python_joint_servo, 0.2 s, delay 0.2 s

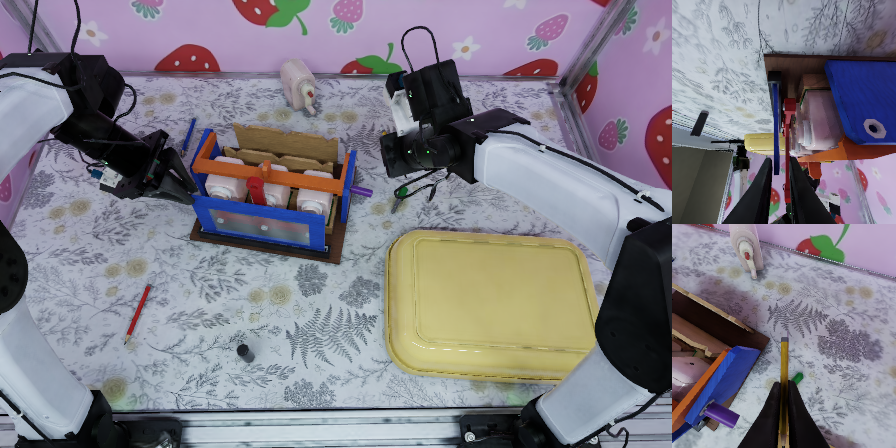R joints 23 103 77 -27 3 4, 438 -128 134, 57 19 -80, 31 -95 -1, 7. L joints 0 114 95 -77 35 -78, 355 213 135, -9 -58 -81, 99 -17 1, 16. Camera 0 -3 696, 47 -3 -88, -2 -100 3
right.servo_j([0.399, 1.802, 1.342, -0.475, 0.046, 0.074])
right.gripper.move(0.007)
left.servo_j([-0.001, 1.987, 1.656, -1.350, 0.604, -1.356])
left.gripper.move(0.016)

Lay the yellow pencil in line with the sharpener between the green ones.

right.servo_j([0.553, 1.979, 1.721, -0.762, 0.287, 0.428])
right.gripper.move(0.000)
left.servo_j([-0.012, 2.034, 1.819, -1.453, 0.501, -1.207])
left.gripper.move(0.017)
